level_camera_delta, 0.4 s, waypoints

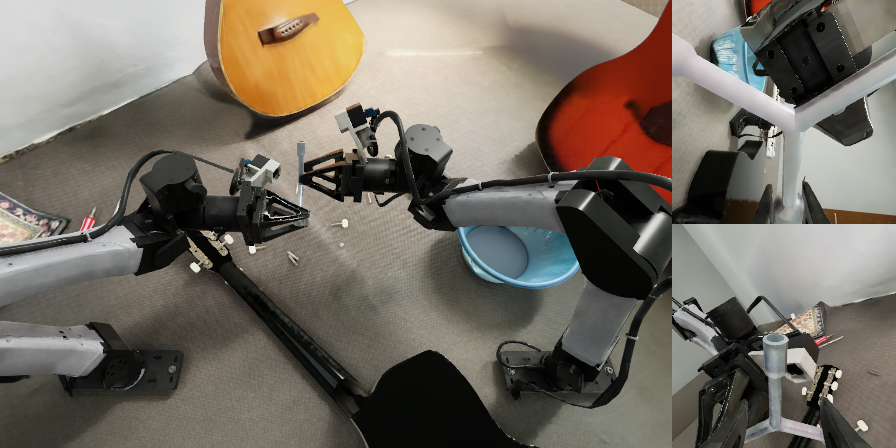R -55 476 367, -100 -6 2, -2 56 83, 50. L -65 490 287, 100 9 -1, 9 -100 1, 19. Camera 734, -1 87 49, 100 2 0

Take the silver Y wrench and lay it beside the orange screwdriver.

R504499501498500500501 L494506499499500501481
